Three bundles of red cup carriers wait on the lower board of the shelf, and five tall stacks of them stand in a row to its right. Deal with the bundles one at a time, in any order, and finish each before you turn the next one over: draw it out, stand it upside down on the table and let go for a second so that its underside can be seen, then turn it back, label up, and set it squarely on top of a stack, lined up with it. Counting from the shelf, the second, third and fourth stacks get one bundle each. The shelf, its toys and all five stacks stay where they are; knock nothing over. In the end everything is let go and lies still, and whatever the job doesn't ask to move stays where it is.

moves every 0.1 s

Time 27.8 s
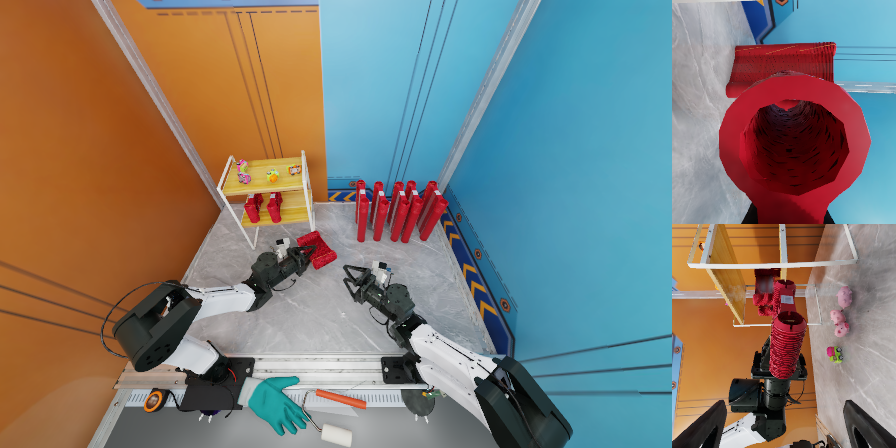C550 R506654331425506565503600494082 L481656357572513569508401510022

R500488504504502502500 L505471496509502493490
R500488504504502502500 L505471496509502493490
R499488503504502502500 L505471496509502493490
R499488503504501502500 L505471496509502493490
R499489503504501502500 L505471496509502493490
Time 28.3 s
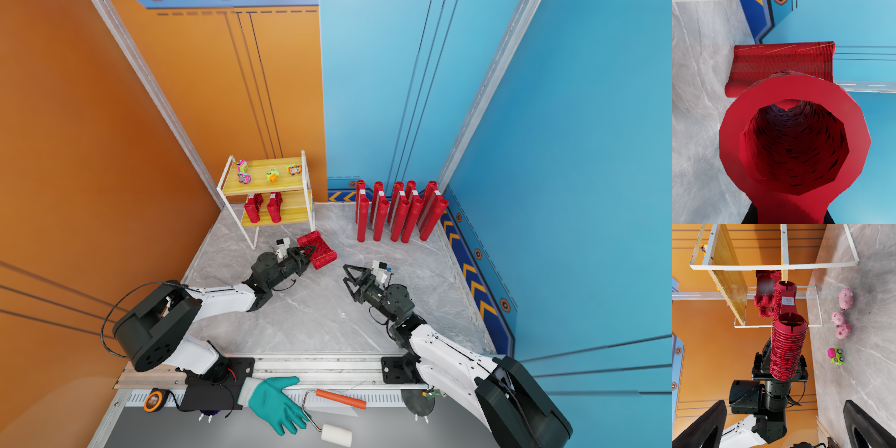C550 R506653331425505566503600495082 L481655356572512568507401509022

R499490503504500502500 L505473497508502493490
R499491503503500502500 L503475498507501494490
R499492503 L501479499506501495490
R500492502 L500482499505500496490
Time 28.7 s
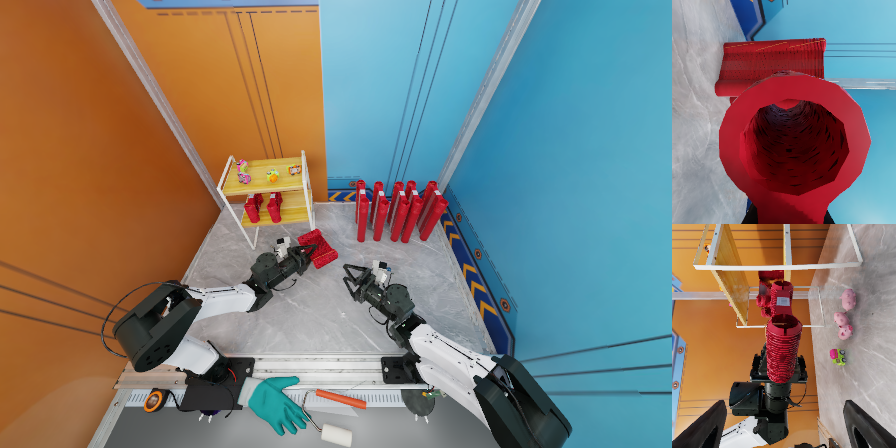C550 R506653331425504566502600496082 L482653356573508568505400507022

R500492502 L500483500505500496490
R499492502 L500484500504500496490
R499492501 L500484499504500496490
R499492501 L500485499504500496490
R499493502 L500485499504500496490
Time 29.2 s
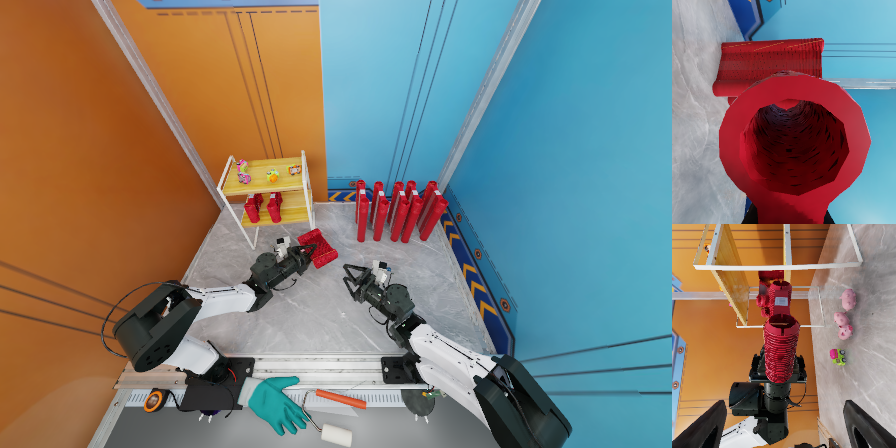C550 R506653331425504566502600496082 L482652356573508568504400506022

R499492502 L500485499504500497490
R499492501 L501486499504501497490
R499493501 L500486499504501497490
R494492507 L500486499504500497490
R489491512502500503500 L500486500504500497490
